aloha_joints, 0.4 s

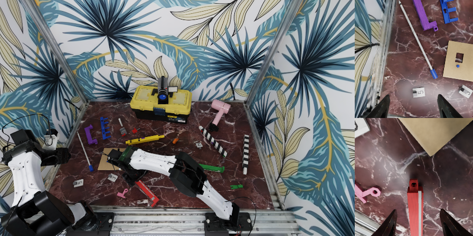R joints 67 133 112 -67 1 20, 177 118 47, 0 2 -100, 73 -68 -2, 55. L joints 40 69 60 -58 12 28, 230 448 174, 41 8 -91, 16 -99 -2, 63. Camera -109 -63 898, 62 -1 -79, 0 -100 2
[0.696, 1.202, 1.046, -1.019, 0.214, 0.485, 0.70, 1.173, 2.327, 1.960, -1.173, 0.014, 0.347, 0.61]

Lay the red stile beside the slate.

[0.704, 1.204, 1.061, -1.035, 0.241, 0.483, 0.70, 1.180, 2.323, 1.943, -1.184, 0.024, 0.345, 0.62]
